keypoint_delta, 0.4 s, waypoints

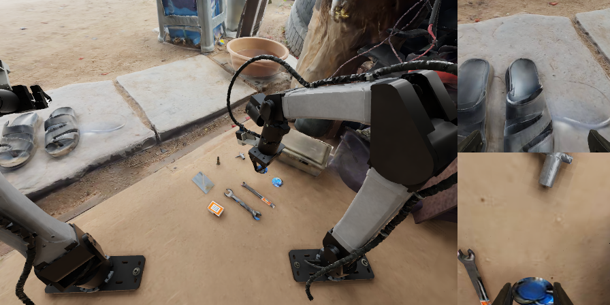R 132 496 378, -2 100 2, 70 1 72, 35. L -578 367 492, -23 59 77, 94 -8 34, 93. Camera 541, 4 75 66, 100 -5 0

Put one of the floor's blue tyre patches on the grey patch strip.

R491466491505501505500500498 L500500500
